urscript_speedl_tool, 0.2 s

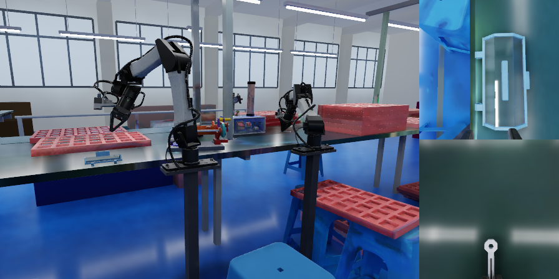R 505 268 1799, -21 92 34, 89 3 45, 4. L -395 151 1059, -39 85 -36, -43 18 88, 25. Camera 288, 0 18 98, 100 0 0

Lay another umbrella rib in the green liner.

speedl(in_tool([0.043, -0.066, -0.162, 0.01, 0.08, -0.09]), a=5) # right
rq_move(255) # right
speedl(in_tool([0.000, 0.000, 0.000, 0.00, 0.00, 0.00]), a=5) # left
rq_move(189) # left
